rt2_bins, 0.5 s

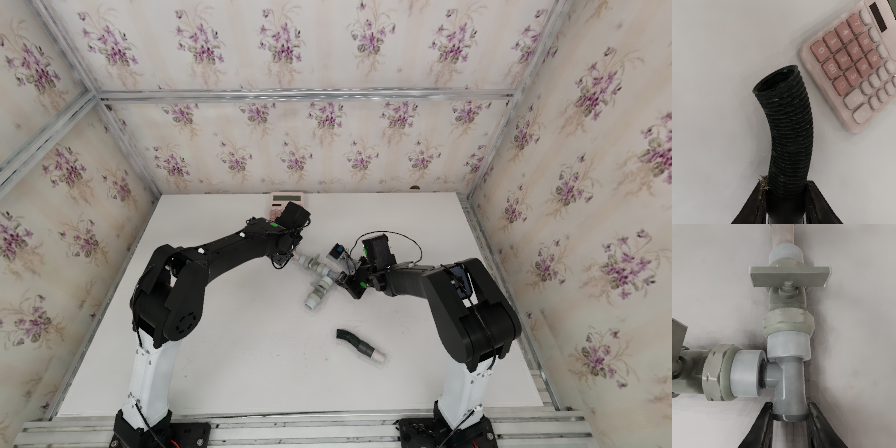R 378 -89 24, 35 60 -72, 84 -53 -3, 25. L 476 84 51, 53 13 -84, 72 -60 36, 27. Camera -57 -60 791, 64 -2 -77, -2 -100 1

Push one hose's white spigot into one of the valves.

0 128 127 127 128 128 128 255 131 132 128 128 127 129 255
